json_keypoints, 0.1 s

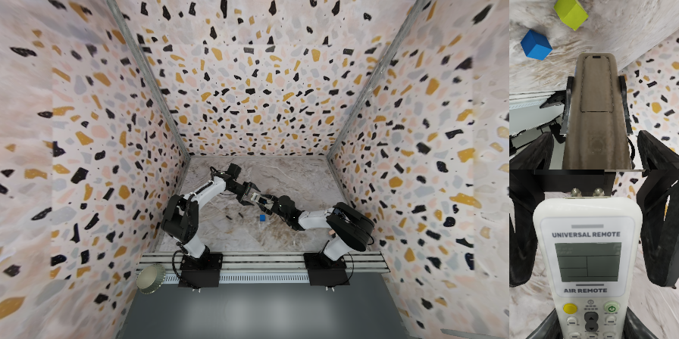R 284 12 132, 61 74 -28, 76 -45 48, 48. L 270 39 177, -11 -80 -59, 75 -45 48, 75. Camera -139 49 877, 66 -1 -75, -1 -100 0
{"right": {"points": [210.3, -76.7, 165.5, 258.3, 26.9, 115.2, 309.8, -3.5, 147.9]}, "left": {"points": [282.6, 134.5, 248.2, 305.3, 17.0, 199.8, 234.0, 60.1, 154.6]}}

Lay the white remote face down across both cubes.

{"right": {"points": [210.1, -76.5, 165.6, 274.6, 17.3, 125.6, 293.5, 6.1, 137.6]}, "left": {"points": [283.2, 135.0, 248.3, 306.6, 18.4, 198.9, 236.7, 60.9, 153.9]}}
